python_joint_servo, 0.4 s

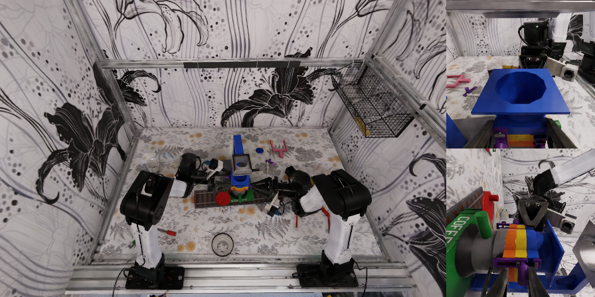R joints 15 115 30 81 -67 -94, 303 -66 127, 15 99 -1, -1 2 100, 23. L joints -17 111 48 44 72 16, 328 33 149, -2 -99 -13, -100 2 0, 54. Camera -129 58 897, 64 0 -77, -1 -100 -1
right.servo_j([0.266, 2.005, 0.530, 1.421, -1.161, -1.646])
right.gripper.move(0.023)
left.servo_j([-0.289, 1.932, 0.837, 0.771, 1.260, 0.281])
left.gripper.move(0.054)

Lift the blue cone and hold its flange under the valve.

right.servo_j([0.210, 1.985, 0.503, 1.444, -1.222, -1.654])
left.servo_j([-0.288, 1.941, 0.822, 0.754, 1.244, 0.276])
left.gripper.move(0.014)
